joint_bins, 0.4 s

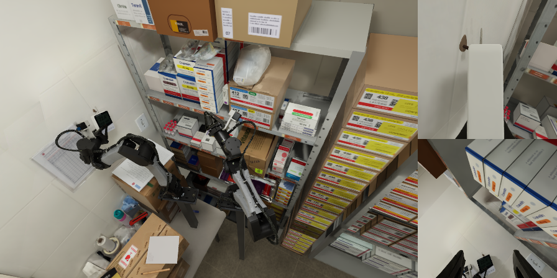R joints 30 29 31 26 -11 64, 194 -13 945, 66 60 45, 64 -13 -75, 55. L joints 91 98 63 55 88 -37, 161 536 839, 100 6 1, 5 -96 28, 22. Camera -449 -231 1632, 59 22 -78, 20 -97 -12

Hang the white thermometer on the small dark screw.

128 128 128 128 128 128 150 128 129 128 130 127 126 0
